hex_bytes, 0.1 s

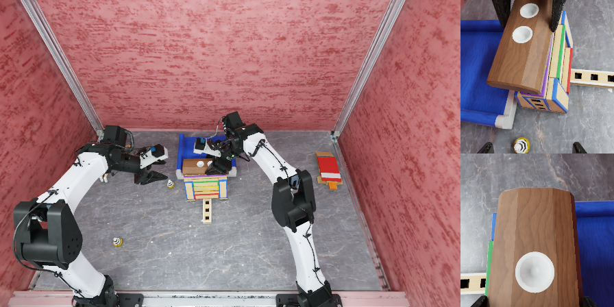R -77 737 554, -69 73 2, -1 -4 100, 66. L -229 704 506, 72 65 25, 21 14 -97, 56. Camera 893, 0 77 64, 100 0 0

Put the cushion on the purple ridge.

8008008008098047FE60F80080080080080080066F
